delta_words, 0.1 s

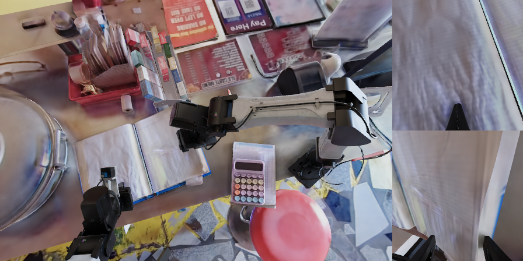R -27 678 163, -33 94 -10, 89 35 30, 60. L -254 727 34, -7 79 60, 100 2 10, 0. Camera 910, -1 95 30, 100 1 0

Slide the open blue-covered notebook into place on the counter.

R left 11 up 1 near 5 tipnear 1 ccw 1 tipleft 2 open 1 L right 5 down 12 near 8 tipnear 3 cw 1 tipright 1
